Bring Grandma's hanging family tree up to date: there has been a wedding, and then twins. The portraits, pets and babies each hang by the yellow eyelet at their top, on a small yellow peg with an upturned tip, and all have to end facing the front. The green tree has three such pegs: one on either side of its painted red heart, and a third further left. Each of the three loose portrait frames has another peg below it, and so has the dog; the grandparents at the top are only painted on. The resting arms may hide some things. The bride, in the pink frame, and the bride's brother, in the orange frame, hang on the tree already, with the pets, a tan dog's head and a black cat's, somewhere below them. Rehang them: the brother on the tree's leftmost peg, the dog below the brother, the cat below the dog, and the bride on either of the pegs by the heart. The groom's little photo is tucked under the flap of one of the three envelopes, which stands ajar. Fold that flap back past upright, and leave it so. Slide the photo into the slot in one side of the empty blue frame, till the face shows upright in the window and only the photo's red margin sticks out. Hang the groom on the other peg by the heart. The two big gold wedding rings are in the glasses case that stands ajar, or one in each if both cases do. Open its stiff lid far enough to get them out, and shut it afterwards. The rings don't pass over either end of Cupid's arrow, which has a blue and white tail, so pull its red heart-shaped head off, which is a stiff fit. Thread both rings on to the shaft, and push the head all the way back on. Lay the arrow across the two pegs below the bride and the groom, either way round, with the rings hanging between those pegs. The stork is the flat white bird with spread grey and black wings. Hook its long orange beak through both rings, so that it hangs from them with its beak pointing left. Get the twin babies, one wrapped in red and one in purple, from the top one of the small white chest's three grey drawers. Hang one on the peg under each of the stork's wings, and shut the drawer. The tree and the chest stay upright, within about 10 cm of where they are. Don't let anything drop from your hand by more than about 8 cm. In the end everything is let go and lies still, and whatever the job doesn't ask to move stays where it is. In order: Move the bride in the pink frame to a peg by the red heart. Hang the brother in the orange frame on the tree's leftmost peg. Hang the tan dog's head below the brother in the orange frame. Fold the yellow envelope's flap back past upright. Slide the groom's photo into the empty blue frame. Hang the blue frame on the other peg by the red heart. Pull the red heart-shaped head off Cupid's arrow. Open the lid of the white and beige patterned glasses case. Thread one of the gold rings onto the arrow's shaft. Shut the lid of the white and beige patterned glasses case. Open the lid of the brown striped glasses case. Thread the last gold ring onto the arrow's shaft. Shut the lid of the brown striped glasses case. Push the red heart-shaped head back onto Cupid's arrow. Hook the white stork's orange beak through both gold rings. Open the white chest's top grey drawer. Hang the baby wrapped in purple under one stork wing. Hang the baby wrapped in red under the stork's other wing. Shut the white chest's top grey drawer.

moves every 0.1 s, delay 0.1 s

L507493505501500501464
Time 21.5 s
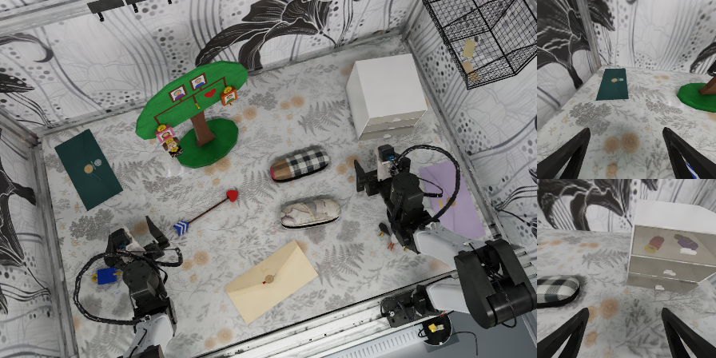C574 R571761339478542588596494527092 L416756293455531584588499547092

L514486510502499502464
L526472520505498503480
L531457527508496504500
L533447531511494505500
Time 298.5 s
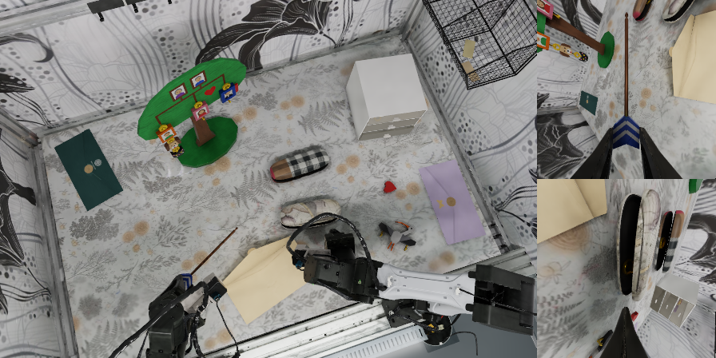C574 R544765291492570571486428568000 L456733259498571570558558443031

R493509505499500502500
R494509503
R494508502
R494508503498500501500
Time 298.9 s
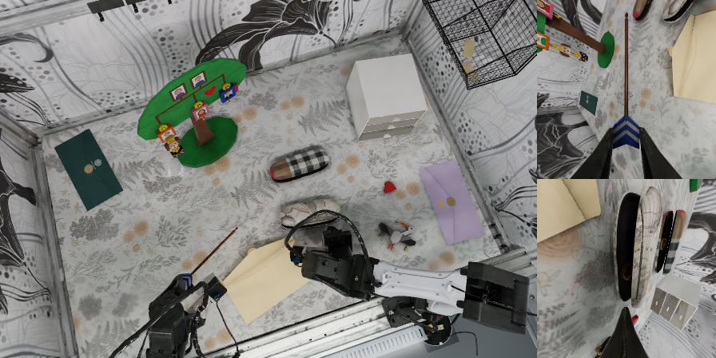C574 R543767294493569572488428568000 L456733259498571570558558443031

R493508504
R494508503
R494505501
R494502499498499502500
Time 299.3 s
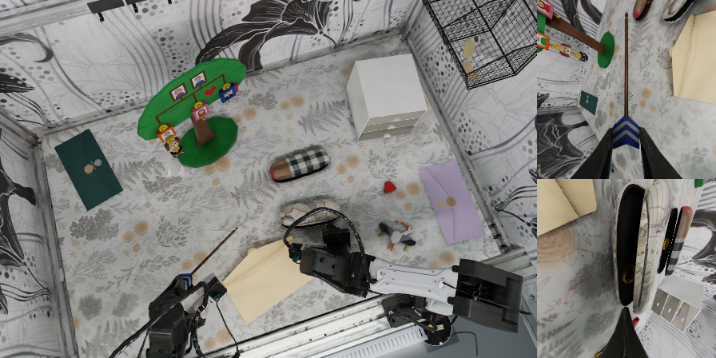C574 R543769295494569572488428568000 L456733259498571570558558443031

R495503498498499502500
R496503498
R496503498
R497503497
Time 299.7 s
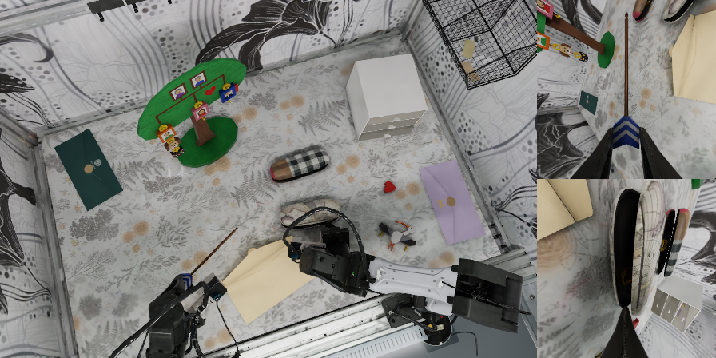C574 R542769296493569572489427568000 L456733259498571570558558443031

R497503497
R497503497
R497503497
R497503497
R497503497
R497503498
R498502498
R498500499
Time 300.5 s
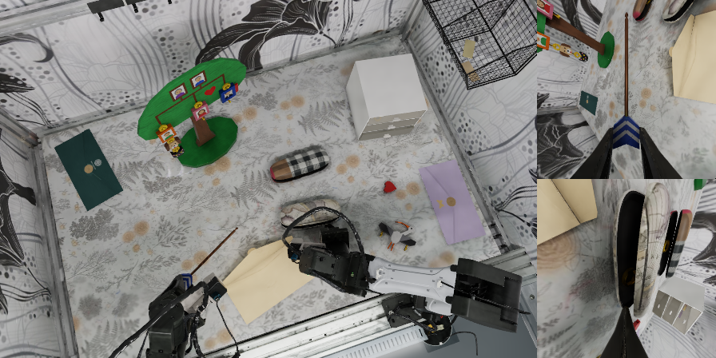C574 R542769295493570572488428569000 L456733259498571570558558443031

R498500499
R498499500
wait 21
R500502502
R500505503
R500507505
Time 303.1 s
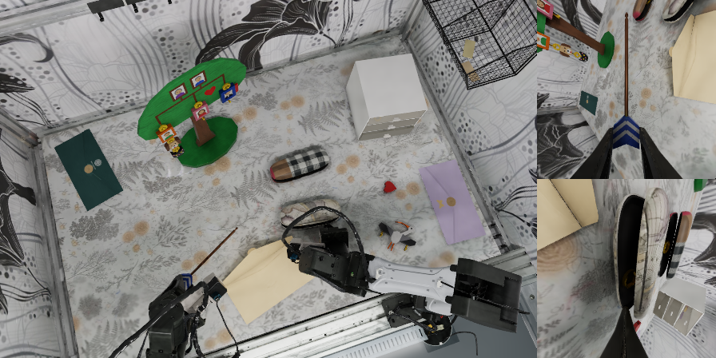C574 R541770295492570571489429569000 L456733259498571570558558443031

R500509505500500499500
R501510505
R502511504
R502511505
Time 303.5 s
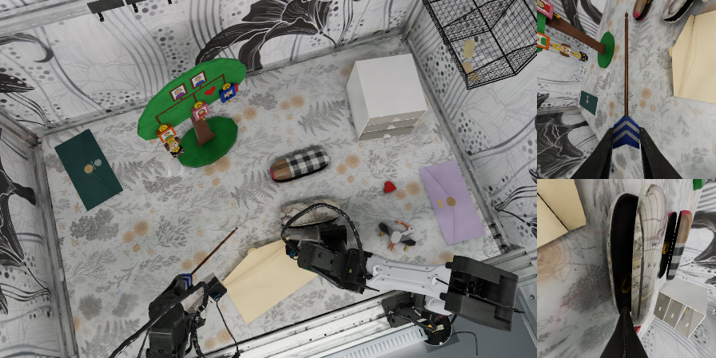C574 R540771298492570571491428569000 L456733259498571570558558443031

R503512504
R504513503
R504514502
R505514501
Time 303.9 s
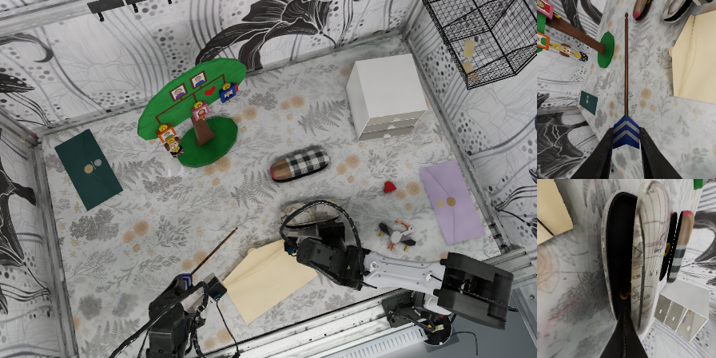C574 R540772299492569572491428569000 L456733259498571570558558443031

R506515500
R506512499
R506510499
R506508498
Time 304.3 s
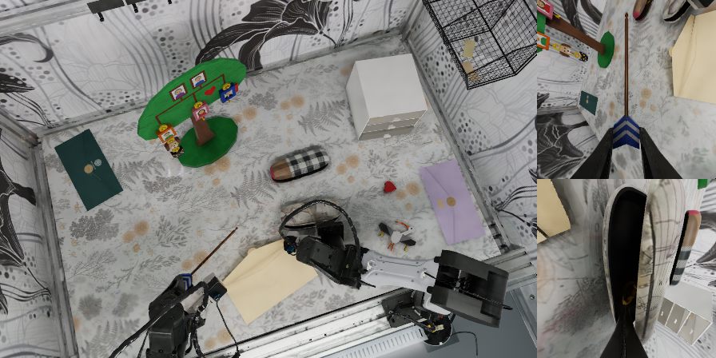C574 R539774300491569571491428569000 L456733259498571570558558443031

R507508498
R507508497499500497500
R507508497499500497500
R507508497499500497500
R507508497499500497500
R507508497499500497500
R507507498
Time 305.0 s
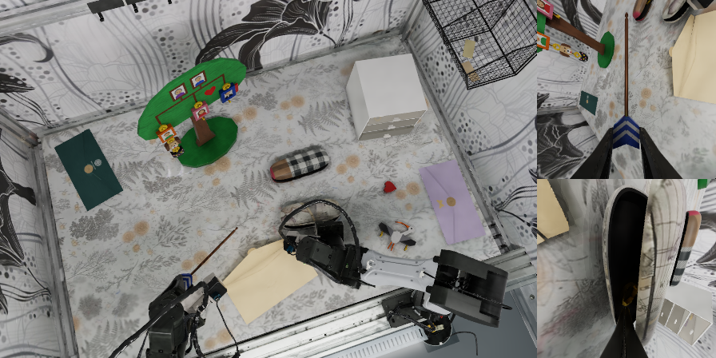C574 R539774300491569571491428569000 L456733259498571570558558443031

R505505498
R503503499
R503503499
R503503499
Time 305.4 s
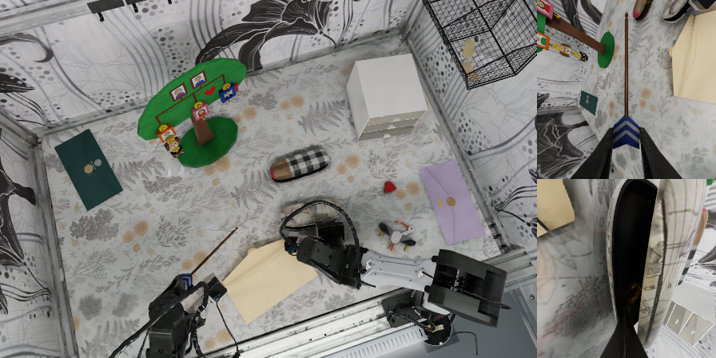C574 R540775300492570571490428569000 L456733259498571570558558443031

R503503499
R503503499
R503502499
R503502499
R503502499
R503502499
R503502499
R503502499
R503502499
R503502499
R503502499
R503500500499500499514
R503499501499500499509
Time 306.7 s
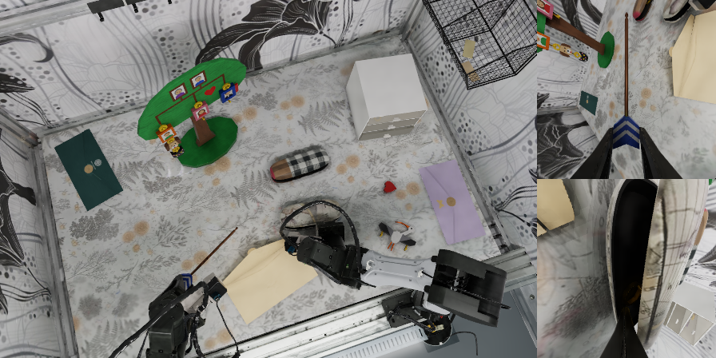C574 R540775300492569572490428569001 L456733259498571570558558443031

R502498502499500499514
R502497502498499499506
R501496503498499499513
R500496503498499499509
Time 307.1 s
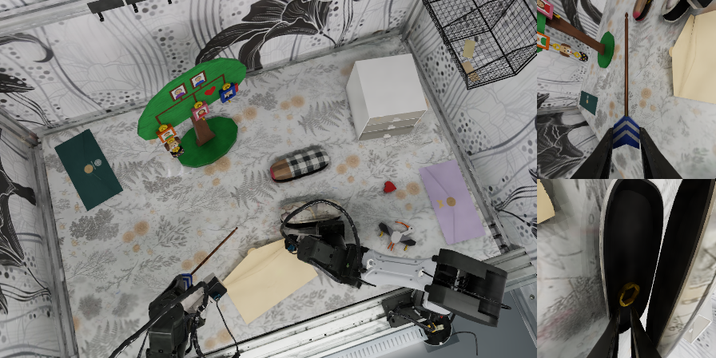C574 R540774301492568573491427568017 L456733259498571570558558443031

R500496503498499499513
R500496502497499499509
R499495502497499499513
R499495502497499499509
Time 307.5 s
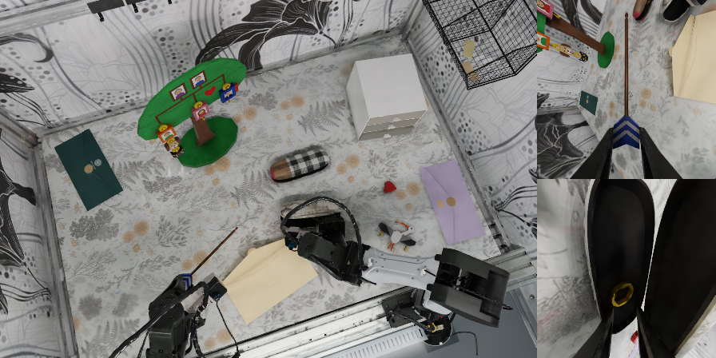C574 R540773303493568573491426567033 L456733259498571570558558443031

R499495502497499499513
R499495501497498499509
R499495501497498499513
R498495501497498499509
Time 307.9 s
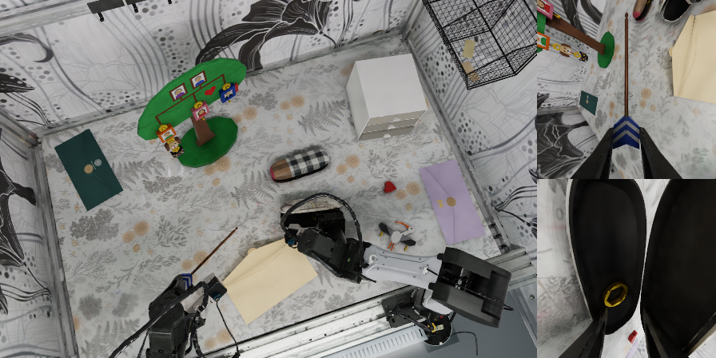C574 R540772305493568573491426567048 L456733259498571570558558443031

R499496500497498499505
R499497499497498499500
R499497498497498499500
R499497498
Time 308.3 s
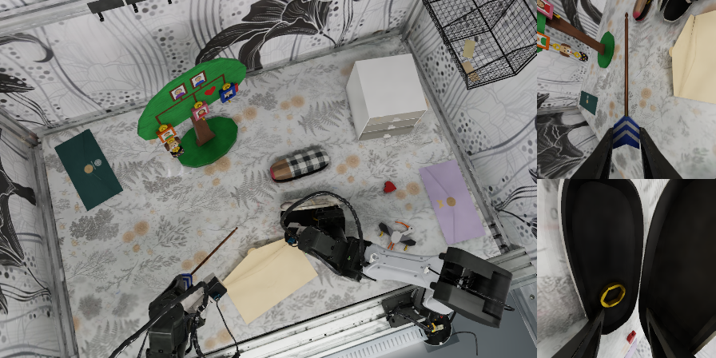C574 R540771305493568573491427568054 L456733259498571570558558443031

R499497498
R499497498
R499497498
R499497498
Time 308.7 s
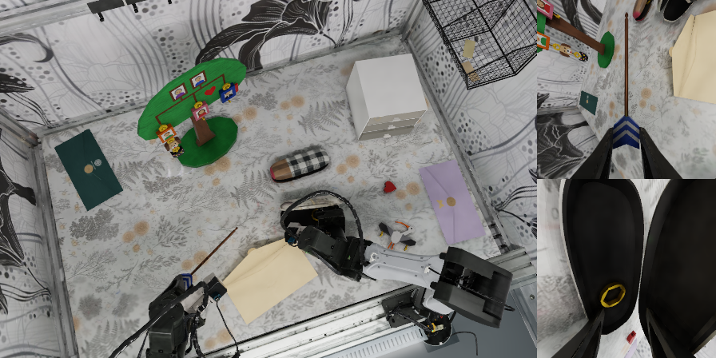C574 R540772305493569572490428569054 L456733259498571570558558443031

R498498499
R498498500
R497498500
R497498501
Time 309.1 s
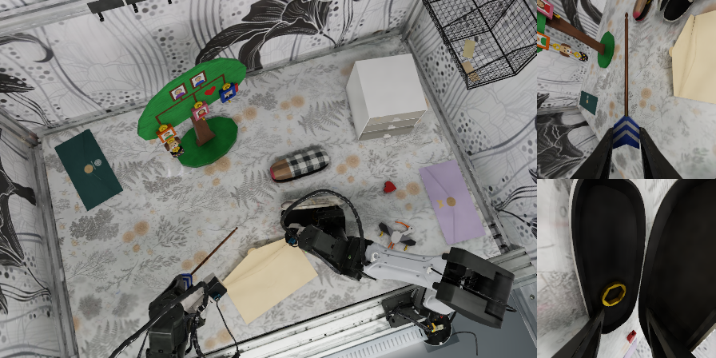C574 R541771305493571570489429570055 L456733259498571570558558443031

R497498501
R497498501
R497498501
R497498501
R497498501
R497498501
R498498501
R498498500
R498499500
R499499500
R499499500
R498499500
R498498500
R499499501500500501487
R500499501500500500487
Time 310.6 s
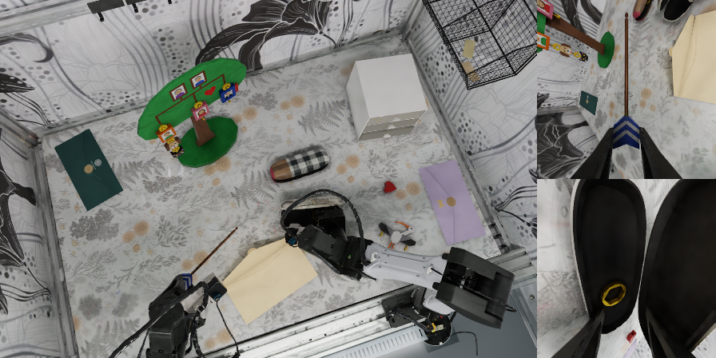C574 R541772304493571570489430570052 L456733259498571570558558443031

R500498502501500500492
R499497503
R499493500502502500500
R499489496502504499500
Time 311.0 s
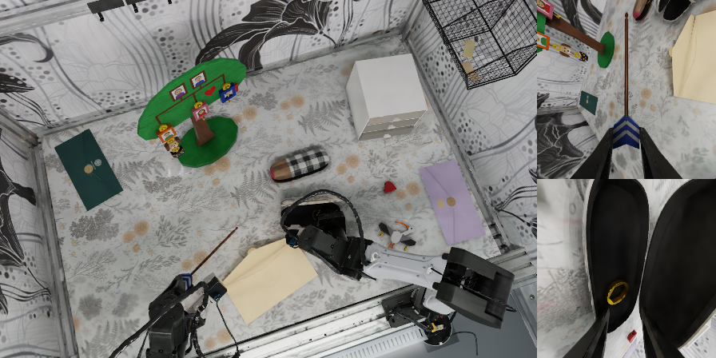C574 R541772304494572569487431571042 L456733259498571570558558443031

R500485492503505498500
R500482490504506498500
R502476488504505501500
R503471488504503504500
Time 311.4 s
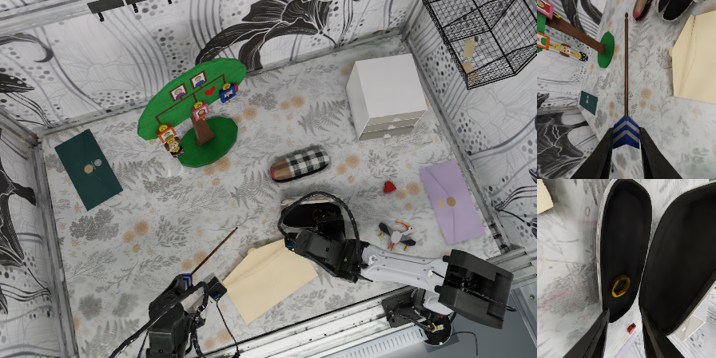C574 R541770301498573568484432572042 L456733259498571570558558443031

R503465488504502507500
R501462488504500508500
R499472493504501506500
R498483498504502504500
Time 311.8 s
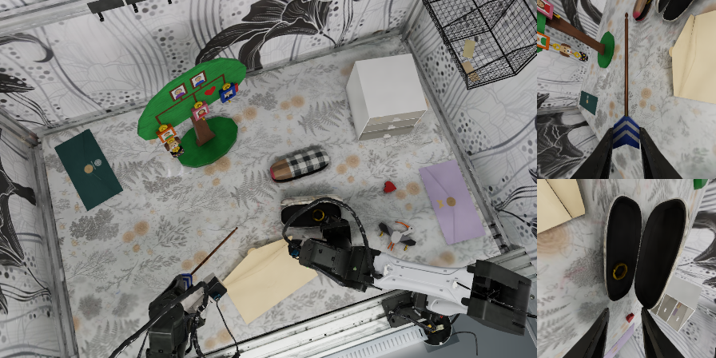C574 R543762296495573568485432572042 L456733259498571570558558443031

R497491502504503503500
R496493503504503504500
R494492503504502504500
R494492504505502505500
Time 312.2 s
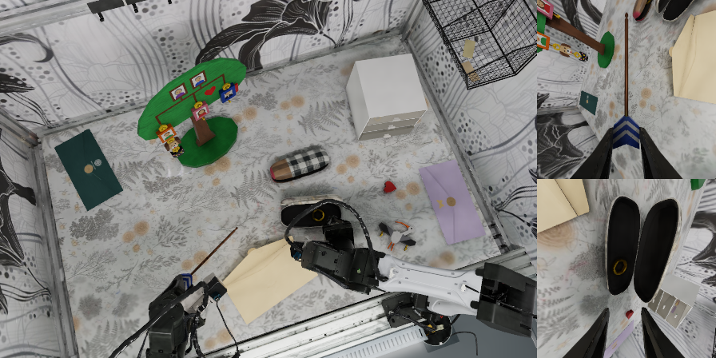C574 R544760295495574567484433572042 L456733259498571570558558443031

R493492504505502505500
R493492504505502505500
R493492504505502505500
R493492504505502505500
R493492504505502505500
R493492504505502505500
R494492504504502505500
R495494504503502504500
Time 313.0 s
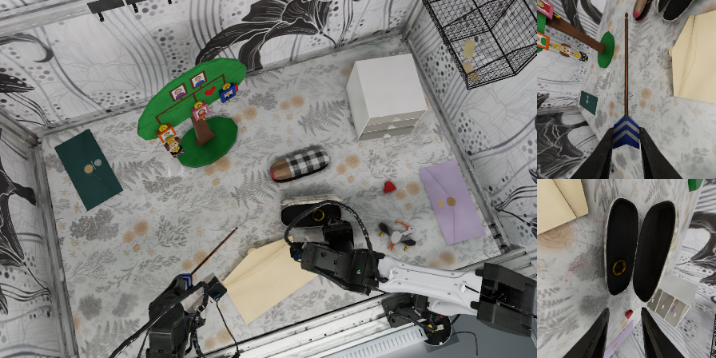C574 R543760295495573569485431571042 L456733259498571570558558443031

R496495503502502503500
R497496502502501502500
R497496502
R497497502
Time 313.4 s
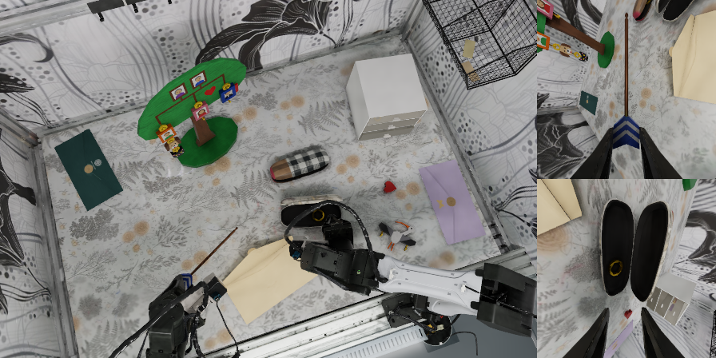C574 R543759295495571570487430570042 L456733259498571570558558443031

R497497502
R497497502
R497497502
R497497501
R497497502
R497497501
R497497502
R496498501500503504505
R496499501499506507505
R496500501498512511500
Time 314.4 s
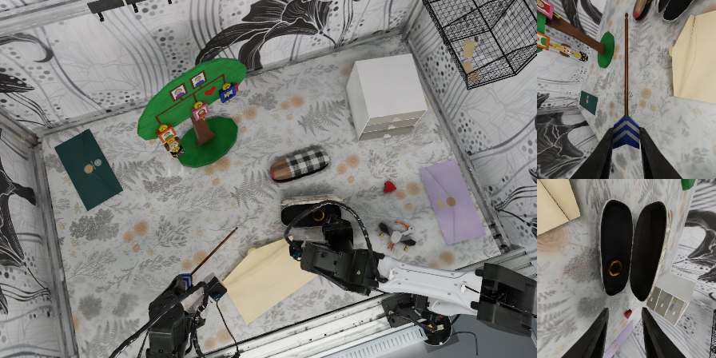C574 R543759295495571570489430570045 L456733259498571570558558443031

R495501501497516514500
R495503501496520516500
R497505501495521516500
R499506500495522517500
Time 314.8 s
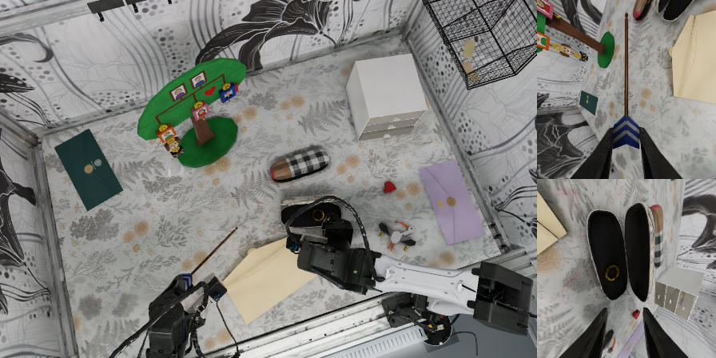C574 R541759296495571570508430571046 L456733259498571570558558443031

R499506500495523517500
R498505500494523518500
R498505501494523518500
R498506501493523518500
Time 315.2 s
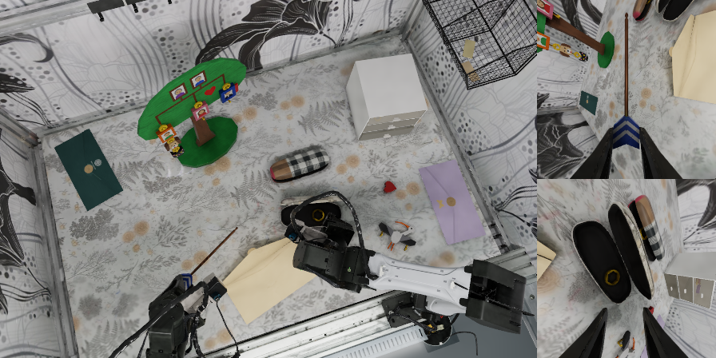C574 R540759295497572569534436569046 L456733259498571570558558443031

R499506501493523517500
R499507502493523517500
R499507502493523517500
R499507502493524517500
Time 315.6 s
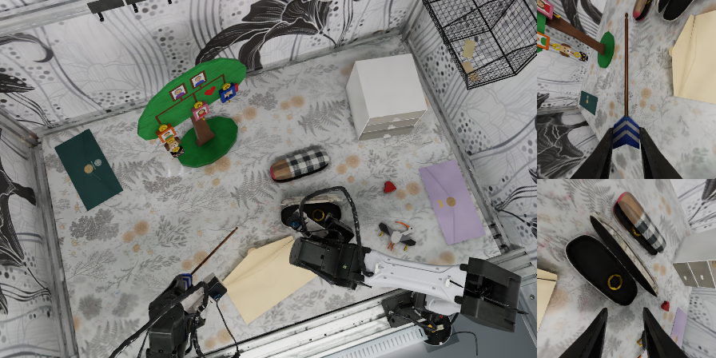C574 R539760296498574567556445562046 L456733259498571570558558443031

R498507502493524518500
R498507502493524518500
R499507502493523517500
R498507502493523517500
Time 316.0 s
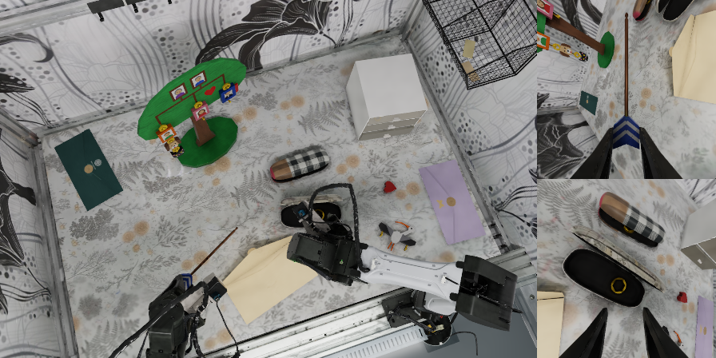C574 R537761296499577564577460550046 L456733259498571570558558443031

R498508501493523517500
R498508501493524517500
R497509501493524517500
R497509501494523517500
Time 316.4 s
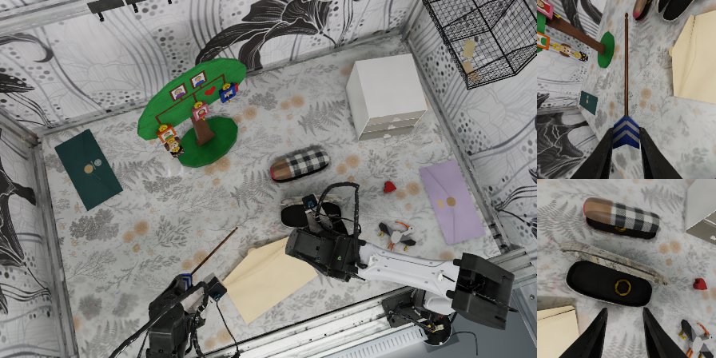C574 R536762296499580561591476533046 L456733259498571570558558443031

R497509501494522516500
R497508501495519514500
R497508502495515512500
R497506502496510508500
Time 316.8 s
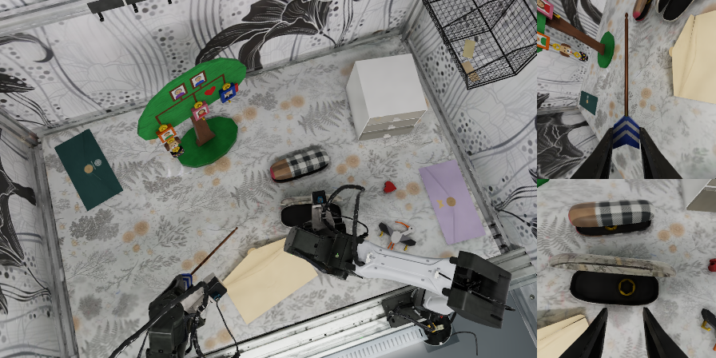C574 R535764296499582557599493512046 L456733259498571570558558443031

R498505502497506505500
R499504501498504502500
R500504502498502501500
R500504502
